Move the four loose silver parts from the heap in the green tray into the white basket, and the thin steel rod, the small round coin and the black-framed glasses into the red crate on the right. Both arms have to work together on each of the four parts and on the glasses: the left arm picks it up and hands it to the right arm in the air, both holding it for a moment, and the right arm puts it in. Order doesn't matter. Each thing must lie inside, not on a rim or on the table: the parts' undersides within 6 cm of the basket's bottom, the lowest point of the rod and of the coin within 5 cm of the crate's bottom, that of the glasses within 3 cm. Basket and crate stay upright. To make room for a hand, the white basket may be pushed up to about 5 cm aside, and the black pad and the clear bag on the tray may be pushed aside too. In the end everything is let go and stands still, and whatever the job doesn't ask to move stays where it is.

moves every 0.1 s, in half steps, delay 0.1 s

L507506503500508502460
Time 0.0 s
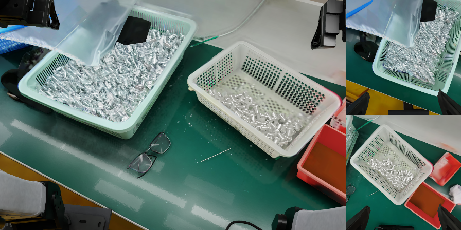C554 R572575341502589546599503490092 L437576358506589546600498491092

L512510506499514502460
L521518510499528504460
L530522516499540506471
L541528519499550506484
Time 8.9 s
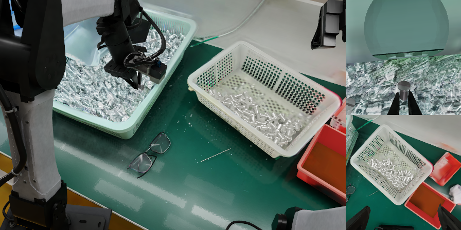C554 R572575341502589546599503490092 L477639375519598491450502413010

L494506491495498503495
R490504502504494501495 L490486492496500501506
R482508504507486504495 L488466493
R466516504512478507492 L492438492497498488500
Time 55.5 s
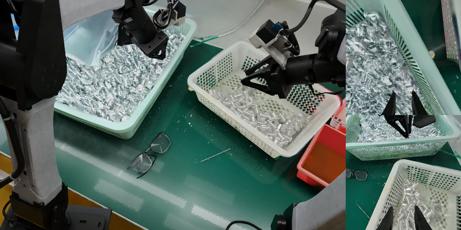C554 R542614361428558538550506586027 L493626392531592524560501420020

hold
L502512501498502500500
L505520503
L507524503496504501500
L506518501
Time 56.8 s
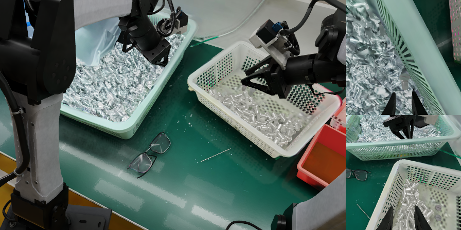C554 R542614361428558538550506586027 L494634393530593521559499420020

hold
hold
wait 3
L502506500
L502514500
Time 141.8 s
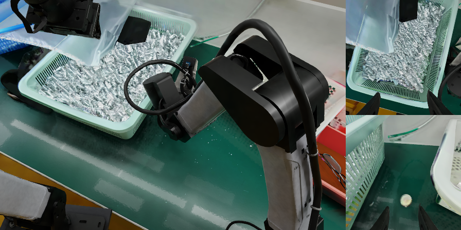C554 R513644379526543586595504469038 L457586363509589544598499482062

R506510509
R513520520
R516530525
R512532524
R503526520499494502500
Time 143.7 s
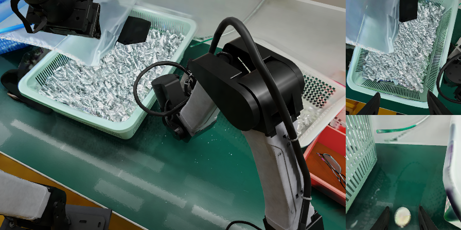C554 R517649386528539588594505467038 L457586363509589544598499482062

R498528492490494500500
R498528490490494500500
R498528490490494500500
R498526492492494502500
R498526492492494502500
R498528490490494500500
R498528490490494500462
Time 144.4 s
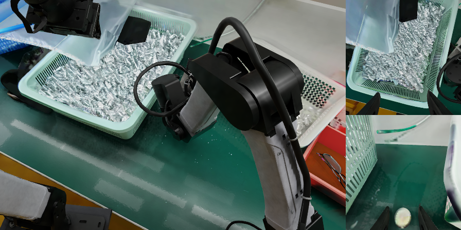C554 R517649386528539588594505467038 L457586363509589544598499482062

R498528490490494500462
R502526489492496500479
R502526489492496500479
R502526489492496500479
R502526489492496500490
R502526489491496498490
R502528489491496498490
R502528489491496498490
R502528489491496498490
R502528489489496498490
R502528489489496498490
R500526490492496500490
R500526490491496498490
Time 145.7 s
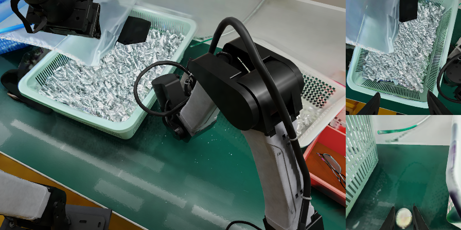C554 R516649386527539588594507468022 L457586363509589544598499482062

R502526489491496498490
R502526489491496498490
R500526490491496498490
R502526489491496498490
R501510494491496498490
R499492496491496498490
R497478478491496498490
R495464460494496501490
R496444437
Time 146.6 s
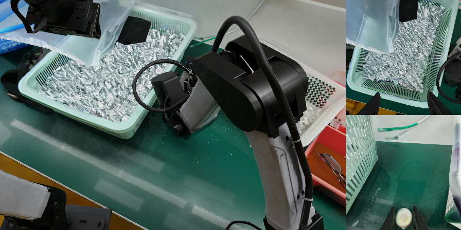C554 R517649385528543586595503468022 L457586363509589544598499482062

R491424424505498505490
R484396415512500507490
R484368415519504510490
R491348418524510513490
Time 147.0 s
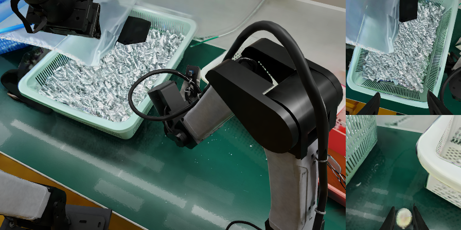C554 R516646370525551582596495474022 L457586363509589544598499482062

R497346418526512514490
R524366435524518517490
R548386450523522517490
R550412468520520516490
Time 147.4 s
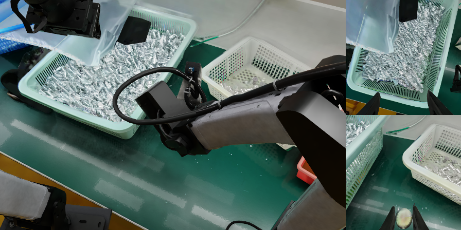C554 R516630357526552582596495473022 L457586363509589544598499482062

R559428480518520514490
R575440487513522513490
R589444487509522512490
R564452491511516512490
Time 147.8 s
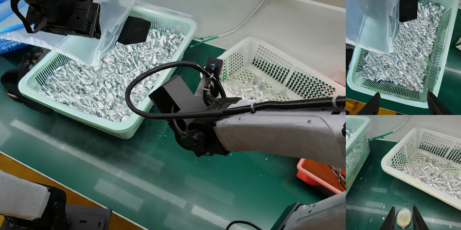C554 R527624352531553579594497465022 L457586363509589544598499482062

R559456490509514512490
R569462488504514509490
R585458486502516510490
R557458491506510509490
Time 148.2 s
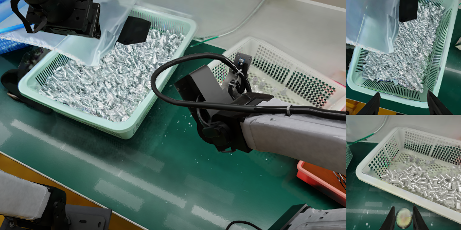C554 R539621351536557574590500456022 L457586363509589544598499482062

R555464487506510507490
R566470483501510506490
R582466481499514506490
R556466487505508505490
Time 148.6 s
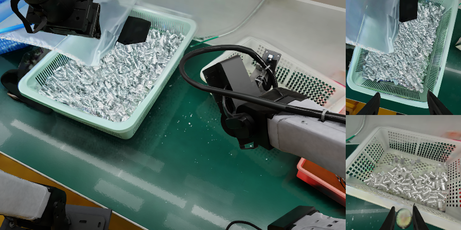C554 R550620348540562568586501449022 L457586363509589544598499482062

R552470486503508505490
R563472479501510506490
R578470476501514506490
R552468486505506505490
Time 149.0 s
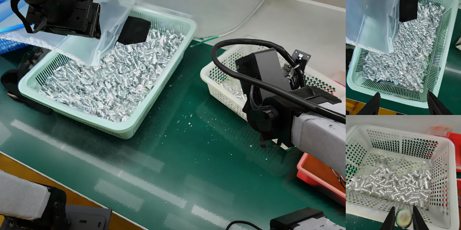C554 R562619345543567560581501441022 L457586363509589544598499482062

R549472482503506503490
R558476476501508504490
R574472473501512506490
R550468484507506503490
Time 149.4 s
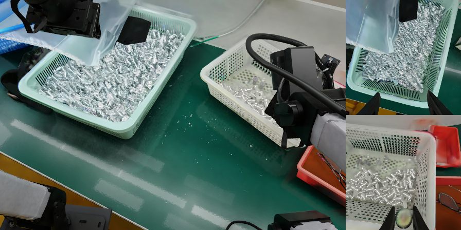C554 R573620340545573552575501434022 L457586363509589544598499482062

R545470483507504503490
R552474478505508503490
R569476470503512503490
R546470485506506501490
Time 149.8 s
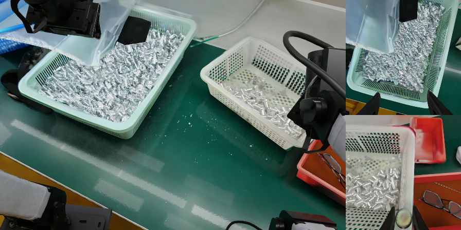C554 R583622334545578544569501428022 L457586363509589544598499482062

R543472484506504499490
R552476478506506501490
R568480468502510501490
R545478483503504497490
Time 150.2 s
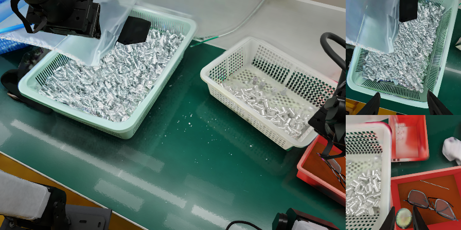C554 R592624328544582537563502422022 L457586363509589544598499482062

R542484486503502497490
R553488479503504497490
R563492473501508498490
R550512484503504495490
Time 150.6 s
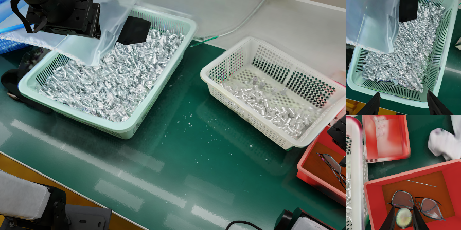C554 R599628321541586530556502417022 L457586363509589544598499482062

R536528496504500491490
R521542495502498491490
R508546492501498494490
R507534496503498493490
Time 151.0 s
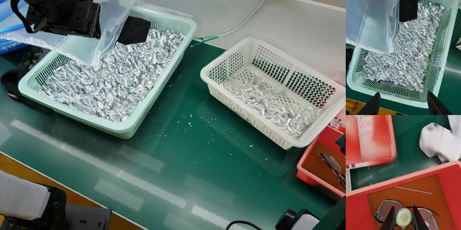C554 R605636320541586529554503416022 L457586363509589544598499482062

R506524499504498491490
R508516500504498491490
R508510500502500491490
R509504502502500491490
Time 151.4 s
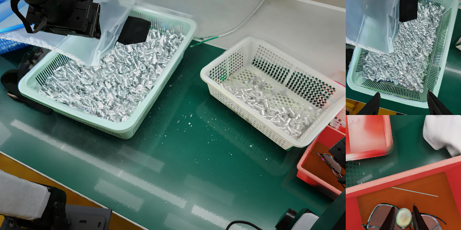C554 R605643319540587529555503416022 L457586363509589544598499482062

R509500502504500489490
R509498502504500489490
R509500502504500489490
R509500504504500489490
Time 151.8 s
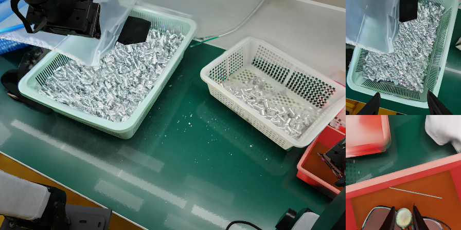C554 R604646319540587529555503416022 L457586363509589544598499482062

R509496504504500489490
R509488504504500489490
R509484502504500491490
R509484502504500491514
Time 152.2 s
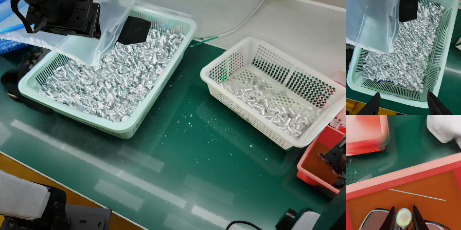C554 R605648319540587529555503416022 L457586363509589544598499482062

R509484504504500491511
R509484502504500489508
R507486504504498491500
R507486503503500493500
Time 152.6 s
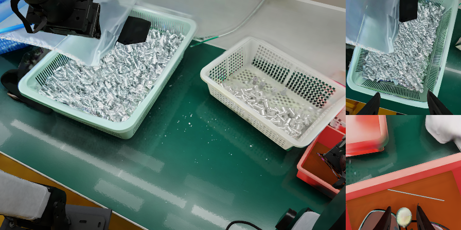C554 R605648319541586530555503416032 L457586363509589544598499482062

R507488503501500494500
R504492501
R504494501
R504496499
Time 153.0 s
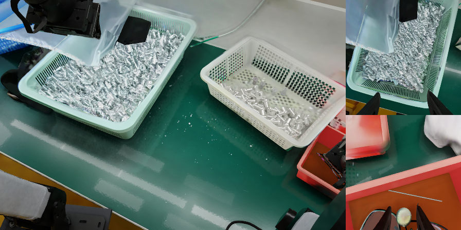C554 R605646319543585531555503416032 L457586363509589544598499482062

hold
R502476501
R500456502
R506414507
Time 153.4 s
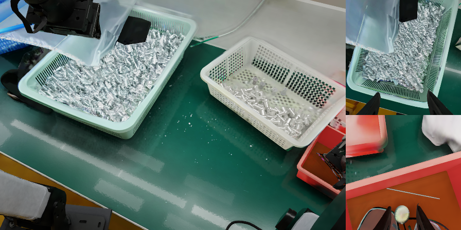C554 R604646318542586529555501416032 L457586363509589544598499482062

R514378517507500494500
R517362521508500492500
R517364519509500494500
R511392514507500494500
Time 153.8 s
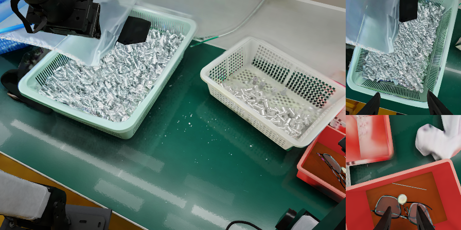C554 R604629318542586528555501416032 L457586363509589544598499482062

R511416512507500496500
R508450508
R506470507
R503484505
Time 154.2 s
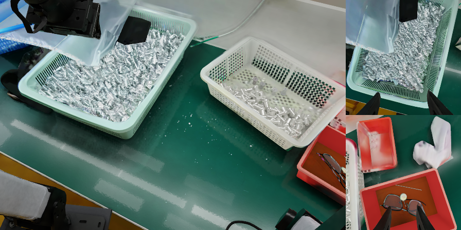C554 R606618319544585530555501416032 L457586363509589544598499482062

R503486505
R503486505
R503486505
R503488505
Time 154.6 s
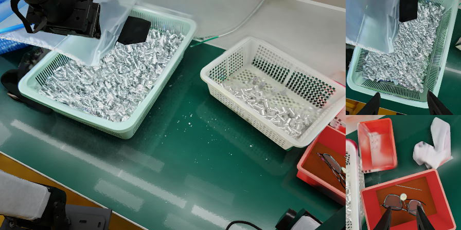C554 R606617319544585530555501416032 L457586363509589544598499482062

R501494504
hold
hold
hold
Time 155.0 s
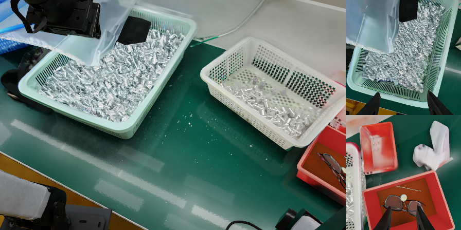C554 R606616319544584531555502416032 L457586363509589544598499482062

hold
hold
hold
hold
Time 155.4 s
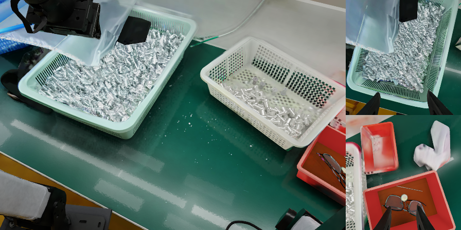C554 R606616319544584531555502417032 L457586363509589544598499482062

hold
hold
hold
hold
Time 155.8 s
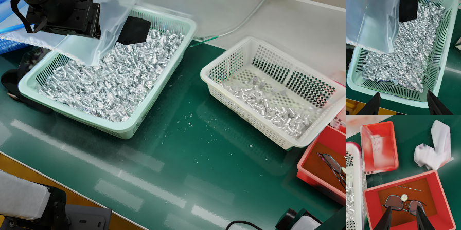C554 R606616319544584531555502417032 L457586363509589544598499482062

hold
hold
hold
hold
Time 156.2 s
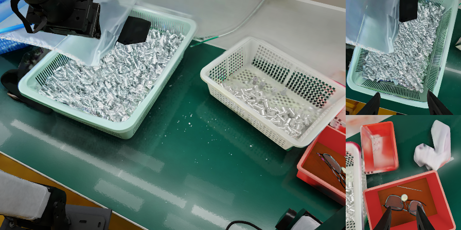C554 R606616319544584531555502417032 L457586363509589544598499482062

done
